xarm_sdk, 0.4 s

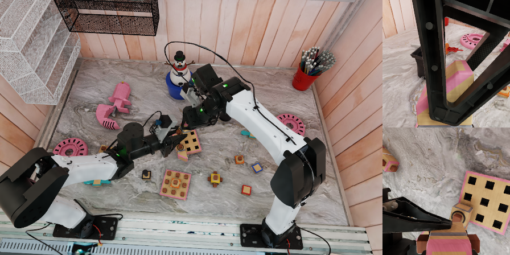R 305 -14 185, 6 48 -87, 47 -78 -40, 31. L 294 6 154, 52 -83 -20, -84 -54 3, 31. Camera -91 -30 853, 50 1 -86, 4 -100 2
right.set_servo_cartesian([305.3, -14.3, 184.7, -155.3, -16.0, 24.0])
right.set_gripper_position(286)
left.set_servo_cartesian([294.0, 5.9, 153.9, 171.2, -78.1, -48.8])
left.set_gripper_position(285)

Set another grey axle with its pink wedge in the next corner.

right.set_servo_cartesian([305.5, -14.3, 184.6, -155.3, -16.0, 24.0])
right.set_gripper_position(409)
left.set_servo_cartesian([294.3, 5.8, 153.9, 171.3, -78.2, -48.9])
left.set_gripper_position(170)
